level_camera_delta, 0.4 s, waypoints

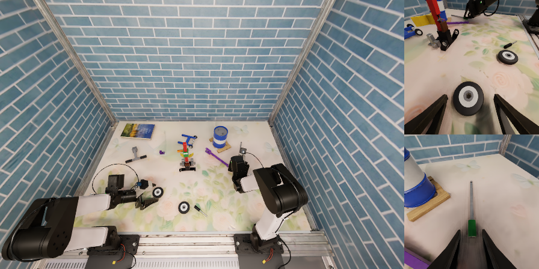R 221 777 448, 24 53 82, 96 0 -28, 37. L -230 774 260, 83 48 29, 34 -2 -94, 77. Camera 801, 1 77 64, 100 -1 0

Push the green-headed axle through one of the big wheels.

R502513510500499500501 L506516506501499503501
